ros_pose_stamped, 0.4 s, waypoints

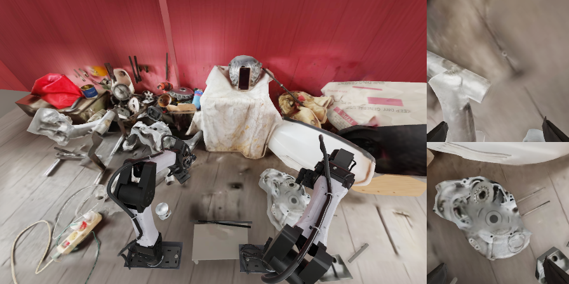R 227 -399 312, 40 -23 -89, -50 -86 0, 91. L 378 196 137, 24 13 -96, -67 -70 -26, 92. Camera -124 -36 943, 68 5 -74, 4 -100 -3
right_pose: {position: {x: 0.2273, y: -0.3994, z: 0.3120}, orientation: {x: 0.939, y: -0.253, z: 0.227, w: 0.060}}
right_gripper: {position: 0.0913}
left_pose: {position: {x: 0.3778, y: 0.1963, z: 0.1371}, orientation: {x: -0.917, y: 0.373, z: -0.086, w: 0.108}}
left_gripper: {position: 0.0918}

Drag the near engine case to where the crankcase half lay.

right_pose: {position: {x: 0.2273, y: -0.3994, z: 0.3119}, orientation: {x: 0.939, y: -0.253, z: 0.226, w: 0.060}}
right_gripper: {position: 0.0914}
left_pose: {position: {x: 0.3828, y: 0.3058, z: 0.1301}, orientation: {x: -0.921, y: 0.329, z: -0.053, w: 0.202}}
